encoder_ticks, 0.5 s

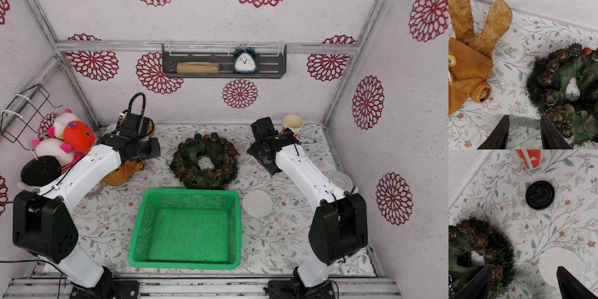R joints 19 95 84 -54 14 63, 393 -209 194, 52 -9 -85, -64 -70 -31, 74. L joints -17 96 81 -38 -8 -24, 426 198 198, 62 -5 -79, 11 -98 15, 33. Camera -140 -56 873, 65 -1 -76, 0 -100 1
2259,3125,2998,1433,2209,2766,74,1859,3135,2971,1619,1962,1780,33

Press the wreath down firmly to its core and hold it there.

2303,3396,3358,1169,1870,3085,63,1754,3446,3420,1231,2076,1636,4
